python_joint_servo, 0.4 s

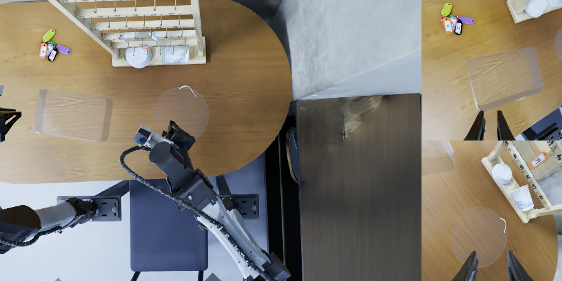R joints 39 61 50 -36 12 -25, 258 -60 186, 64 28 -71, 71 -56 42, 36. L joints 37 97 92 -81 30 55, 303 356 201, 36 -35 -87, -37 -91 21, 16. Camera 241 -169 1104, -2 -1 -100, -1 -100 1
right.servo_j([0.689, 1.063, 0.870, -0.624, 0.201, -0.444])
right.gripper.move(0.036)
left.servo_j([0.650, 1.687, 1.605, -1.406, 0.521, 0.959])
left.gripper.move(0.016)

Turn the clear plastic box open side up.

right.servo_j([0.914, 1.348, 0.747, -0.023, 0.229, -0.893])
right.gripper.move(0.000)
left.servo_j([0.795, 1.957, 1.606, -1.446, 0.774, 1.497])
left.gripper.move(0.000)
